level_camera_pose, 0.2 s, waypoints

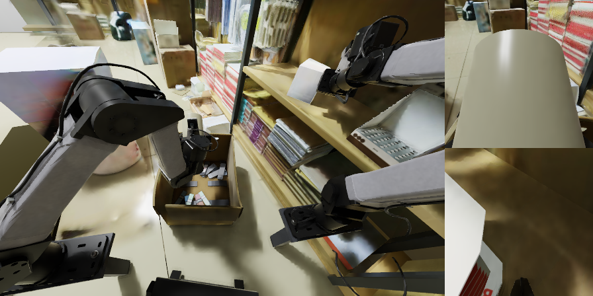R 398 218 504, 34 52 78, 93 -4 -37, 0. L -87 426 441, -16 15 98, 99 1 16, 85. Camera 277, 6 75 66, 100 -8 0
R599554376534552578593496463000 L478606360484515598599501516085

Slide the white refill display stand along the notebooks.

R597559369527557578595497469000 L478606360484515597599502516044
